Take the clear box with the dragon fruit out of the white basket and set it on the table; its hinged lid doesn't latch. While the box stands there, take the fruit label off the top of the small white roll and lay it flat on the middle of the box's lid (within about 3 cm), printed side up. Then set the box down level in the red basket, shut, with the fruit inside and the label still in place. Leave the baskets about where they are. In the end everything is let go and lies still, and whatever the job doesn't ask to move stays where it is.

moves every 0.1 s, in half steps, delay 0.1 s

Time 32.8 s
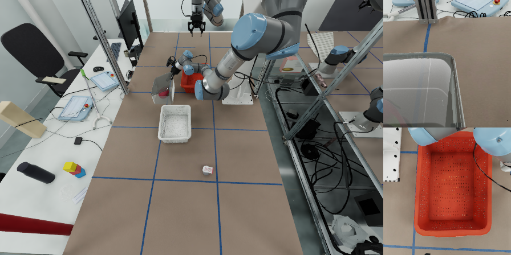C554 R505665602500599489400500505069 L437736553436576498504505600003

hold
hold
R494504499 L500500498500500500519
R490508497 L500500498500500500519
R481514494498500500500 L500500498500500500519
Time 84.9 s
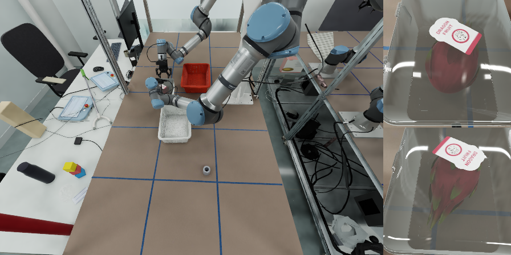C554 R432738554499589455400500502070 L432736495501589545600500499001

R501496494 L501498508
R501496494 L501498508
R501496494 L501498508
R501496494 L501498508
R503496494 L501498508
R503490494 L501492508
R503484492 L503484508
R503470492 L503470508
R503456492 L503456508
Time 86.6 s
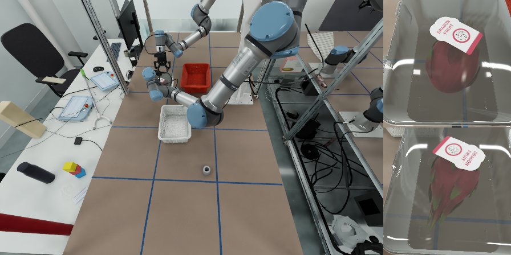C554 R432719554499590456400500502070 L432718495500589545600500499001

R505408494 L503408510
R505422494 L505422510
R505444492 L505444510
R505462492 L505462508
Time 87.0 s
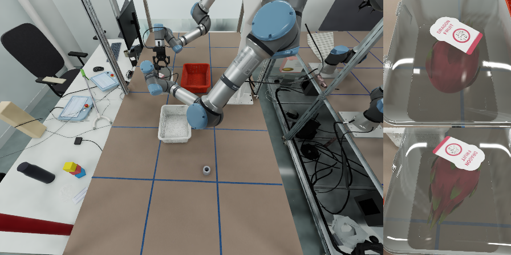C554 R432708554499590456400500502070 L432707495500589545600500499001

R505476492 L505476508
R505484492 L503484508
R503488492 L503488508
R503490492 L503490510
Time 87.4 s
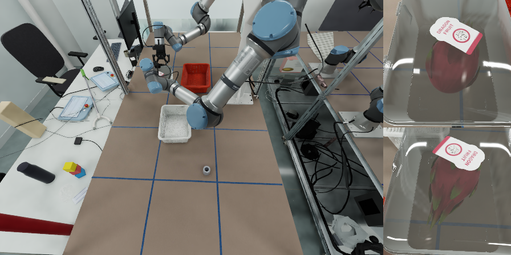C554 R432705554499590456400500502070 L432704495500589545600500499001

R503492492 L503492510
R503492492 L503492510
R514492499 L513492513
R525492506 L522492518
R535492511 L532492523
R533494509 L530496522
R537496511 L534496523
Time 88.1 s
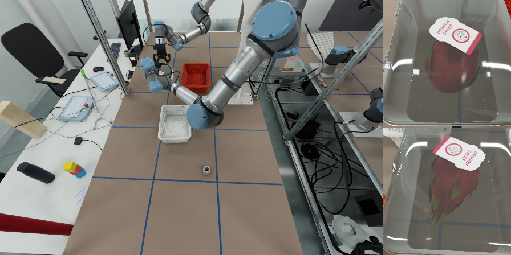C554 R433705555499589455400500501070 L434704496500589545600500499001

R539496513 L536496525
R543496514498500498500 L538496527
R547496516 L543496529
R549498516 L545498528
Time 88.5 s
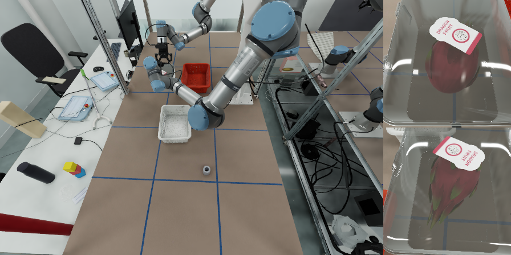C554 R437705557499589455400500502070 L438704498501589545600500499001

R541498515 L538498527
R541498515 L538498527
R543498514 L538496527
R546496516 L541496529
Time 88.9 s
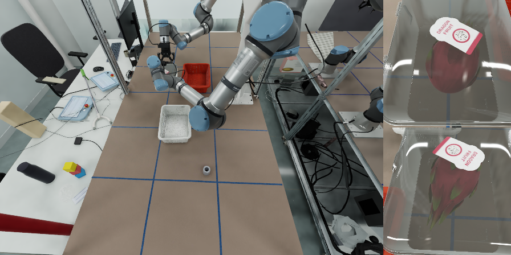C554 R442705560499589455400500502070 L442704501500589545600500499001

R547496516 L543496529
R548496518 L545496530
R550496518500500500500 L545496530
R543496514 L538496527500504500500
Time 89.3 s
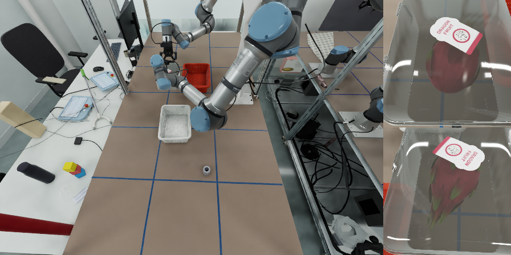C554 R447705563499589455400500502070 L447704503501589545600500499001

R543496514 L538496527
R543496514 L540496527
R545496514 L543498529
R547498516 L545498528
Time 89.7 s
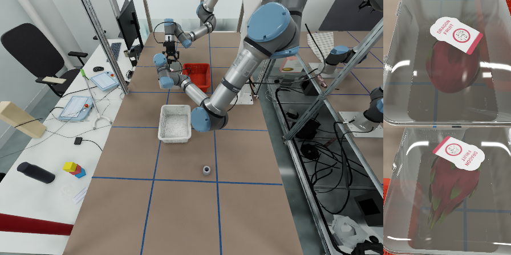C554 R452705565499590455400500503070 L451704506501590545600500498001

R547498516 L545496530
R546496516 L543496529
R543496514 L538496527
R539496513 L536496525
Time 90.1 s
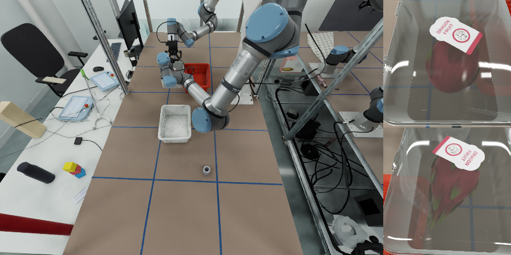C554 R457705568499590456400500503070 L456704508501590544600500498001

R537496511 L534496523
R535496509 L532496523
R533496507 L528496522
R531496505498500500500 L526496520
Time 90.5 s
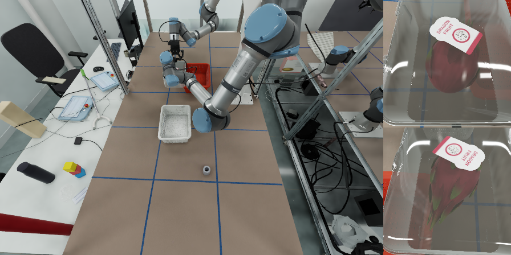C554 R460705570499590456400500503070 L460704511501590544600500498001

R529496506 L524496518
R526496504 L522496518
R522494502 L521496516
R520494502 L519496516
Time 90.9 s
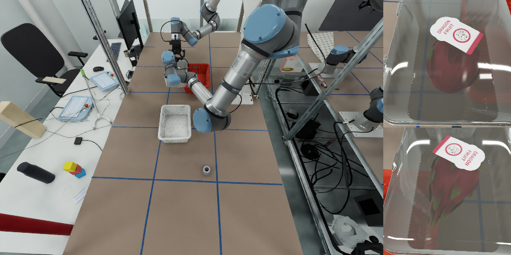C554 R463705571499590456400500504070 L462704512501590544600500498001

R518494501 L517496515
R516494499 L515494513
R516494499 L515494513
R514494499 L513494513
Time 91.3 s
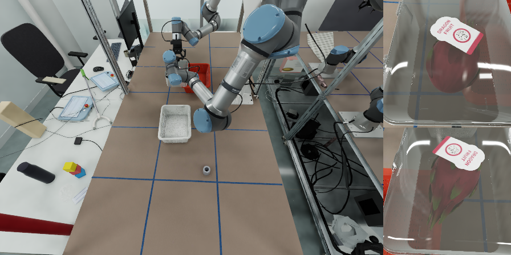C554 R465705572499590456400500504070 L464704513501590544600500498001

R514494499 L513496513
R514494499 L513496513
R514494497 L511496511
R514494497 L511496511
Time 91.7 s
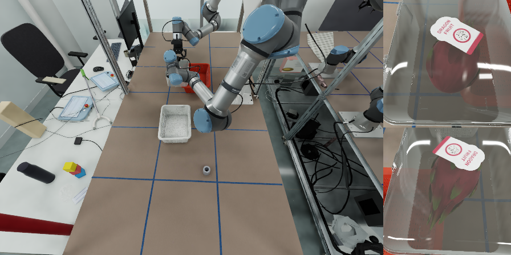C554 R466705573499590456400500504070 L465704514501590544600500498001

R512494497 L511494511
R512496497 L511494511
R512496497 L511494511
R512496497 L511496511
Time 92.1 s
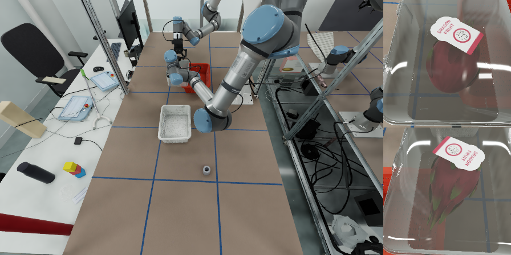C554 R467705573499590456400500504070 L466704514501590544600500498001

R512494497 L511496511
R514494497 L511496511
R514494497 L511496511
R512494497 L509494511
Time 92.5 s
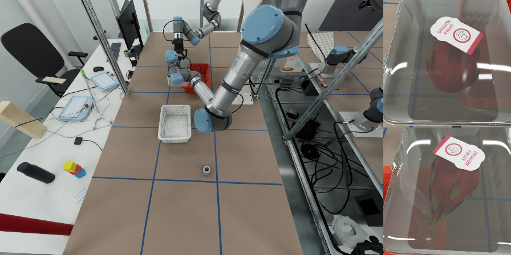C554 R468705574499590456400500504070 L467704514501590544600500498001

R510494495 L507494509
R508494495 L507494509
R505494494 L505494508
R505494494 L505496508
R505494494 L505496508
R505494494 L505496508
R505494494 L505496508
R516494501 L513494513502504500500
R527496506 L524494518
R535496511 L532494521
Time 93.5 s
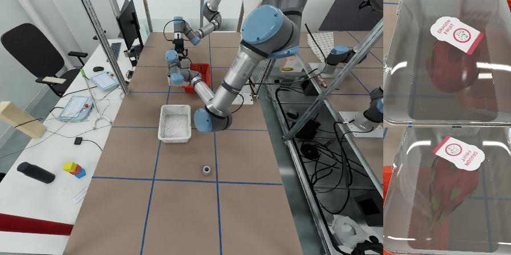C554 R469705574499590455400500504070 L468704515501590544600500498001

R533496511 L530496520
R535494513 L532496521
R539494513 L536496523
R541494515 L538496525
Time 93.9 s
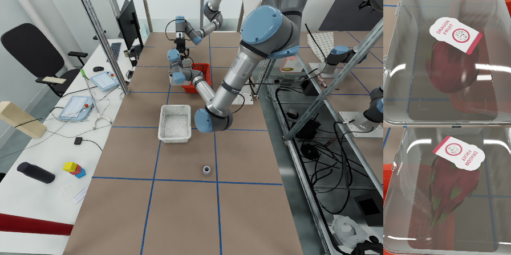C554 R472705576499590455400500504070 L471704517502590545600500496001

R546496516498500500500 L540496527
R548496518 L542496527
R541496515 L536496525
R541494515 L538498525
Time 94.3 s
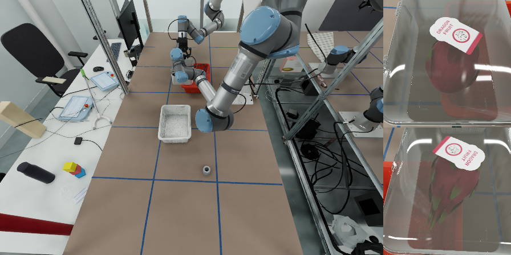C554 R477705579498589455400500504070 L476704519502590544600500496001

R541494515 L538498525
R544494516 L540498527
R546494516 L542496527
R546494518 L543496529502504500500
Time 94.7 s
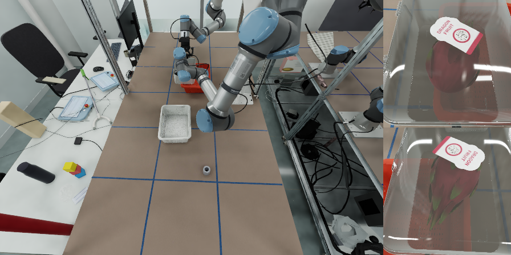C554 R482705581498589455400500505070 L480704522502590544600500496001

R548494518 L545496528
R541494515 L538496525
R541496515 L538496525
R541496515498500502500 L538496525
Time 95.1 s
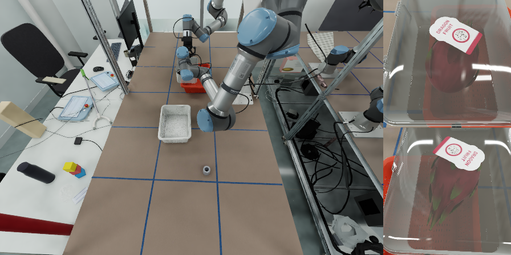C554 R487705584498589455400500505070 L485704524503589545600499495001

R544496516 L538496527
R546496518 L541496529
R546494518 L543496529
R544494518 L541494529
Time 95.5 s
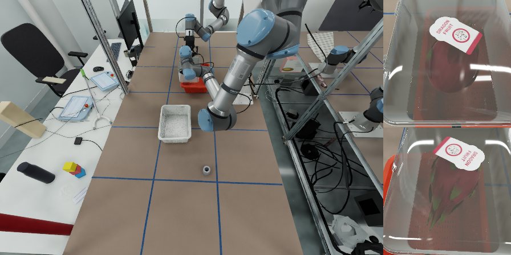C554 R491705586498589455400500505070 L489704527503589545600499495001

R542494517 L536494527
R537496515 L534494525
R535496513 L532494523
R533496511 L528494522
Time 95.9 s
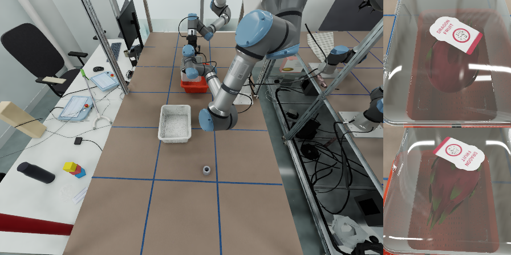C554 R496705589497589455400500505070 L494704529503590544600499495001

R529496510 L526494522
R527494510 L524494520
R525494508 L522494518
R523494506498500500500 L520494518
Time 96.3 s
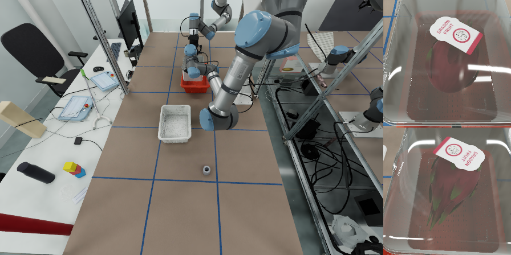C554 R499705591497589455400500505070 L497705531503590544600499495001

R523494506 L517494517
R520494504 L515494515
R518494504 L515494515
R514494503 L513494513
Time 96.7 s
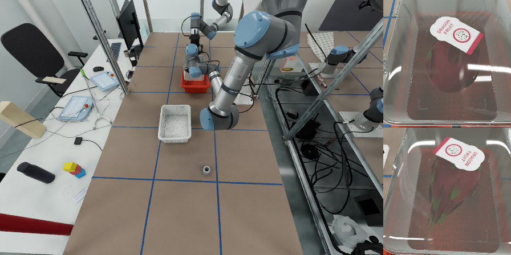C554 R501705592497589455400500506070 L499705532503590544600499495001

R514496501 L511494513
R512496501 L511494513
R512496501 L509492511
R512494501 L509492511
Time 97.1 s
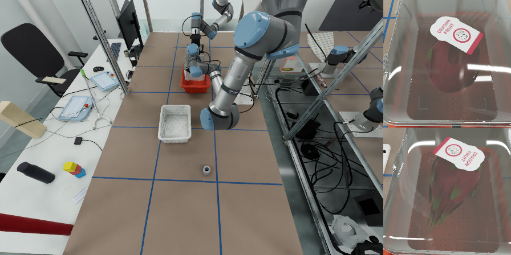C554 R503705592497589455400500506070 L500705533503590544600499495001

R510494501 L509492511
R510494499 L509494511
R510494499 L509494511
R510494499 L507494511
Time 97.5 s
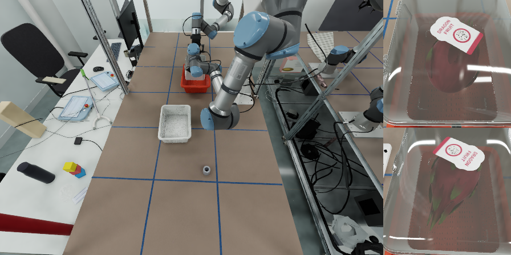C554 R504705593497589455400500506070 L501705534503590544600499495001

R510494499 L507494511
R510494499 L507494511
R510494499 L509492511
R510494499 L509492511
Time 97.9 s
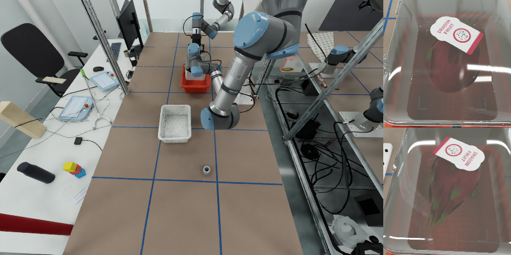C554 R505705593497589455400500506070 L502705534503590544600499495001

R512494499 L509492511502502502500
R510494499 L507492511
R508494497 L505494510
R506494498 L503494508
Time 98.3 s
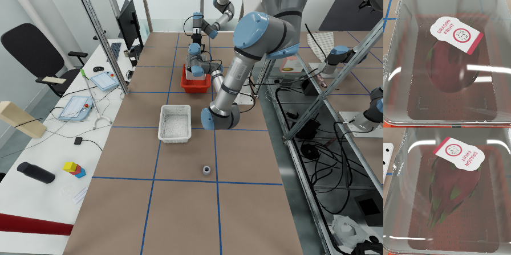C554 R505705594497589455400500506070 L503705534503590544600500495001

R504494496 L503494508
R504494496 L501492508
R504494496 L501492508
R504494496 L501492508
R504494496 L501492508
R504506498 L501504508
R502518500 L501516510
R502530502 L499528512
R502530500 L499530512
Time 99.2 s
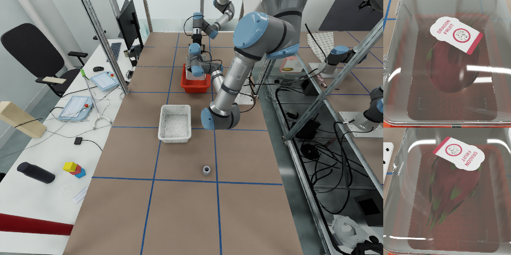C554 R506706594497589455400500506070 L503705535503590544600500495001

R502532500 L501534510
R502534498 L501536508
R502538496 L500540506
R502542496 L500544506
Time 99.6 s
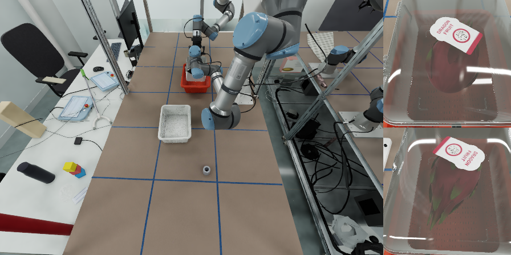C554 R505711595497589455400500506070 L503710535503590544600500494001

R504540496 L500542506
R501542494 L500544504
R501542494 L500546504
R501542494 L500546504
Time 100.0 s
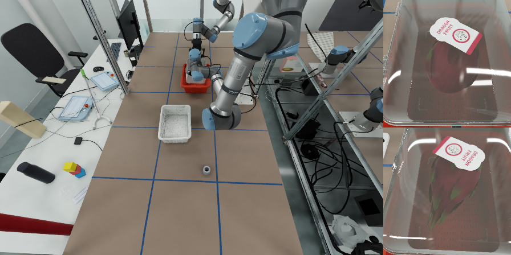C554 R506716595497589455400500506070 L503715536503589545600500494001

R501542494 L500546504
R501542494 L500544504
R501538494 L500540504
R501534494 L500538504
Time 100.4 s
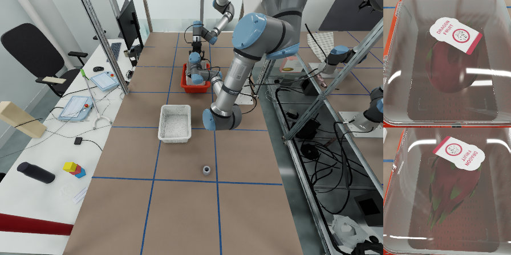C554 R506722595497589455400500506070 L503721536503589545600500494001

R501532494 L500534504
R501528494 L500532504
R501526494 L500530504
R501522494 L500526504
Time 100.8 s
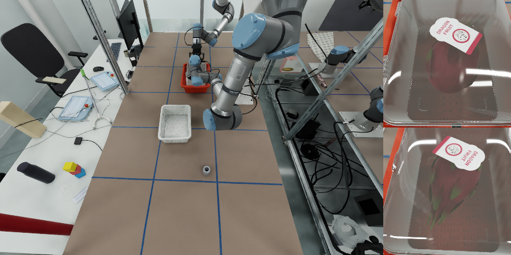C554 R506727595497589455400500506070 L503725536503589545600500494001

R501520494 L500524504
R501518494 L500520504
R501514494 L500518504
R501512494 L500516504
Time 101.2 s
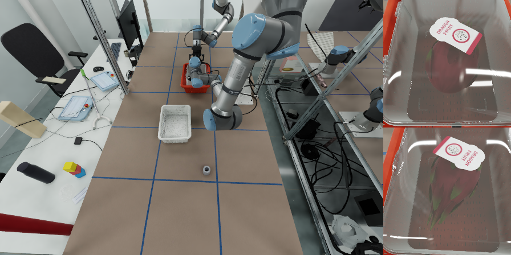C554 R506730595497589455400500506070 L503728536503589545600500494001

R501510494 L500514504
R501510494 L500512504
R501508494 L500512504
R501508494 L500510504
